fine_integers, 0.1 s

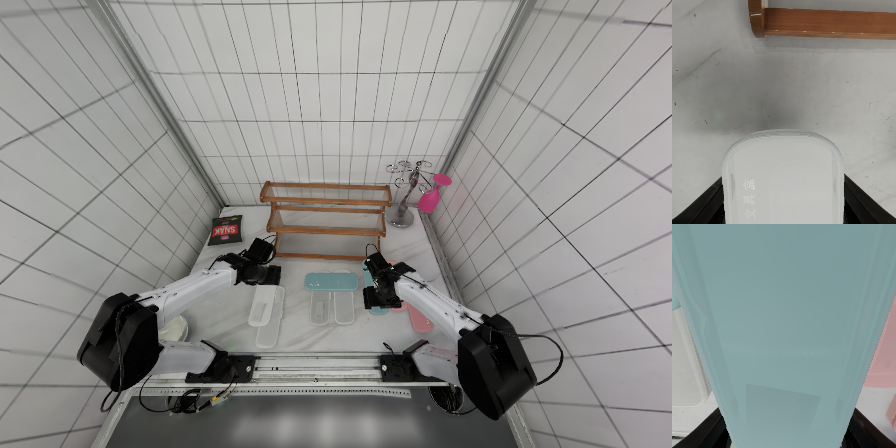R 186 -213 63, 3 3 -100, 4 -100 -3, 72. L 285 201 73, 33 -1 -95, -3 -100 0, 73. Camera -55 -59 791, 65 0 -76, 0 -100 0
18574,-21299,6302,-31119,-662,-529,7217,28454,20076,7342,30908,-426,5183,7259

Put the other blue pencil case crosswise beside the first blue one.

17953,-20349,8676,-31142,-4147,-59,3108,28450,20078,7341,30888,-437,5191,3243
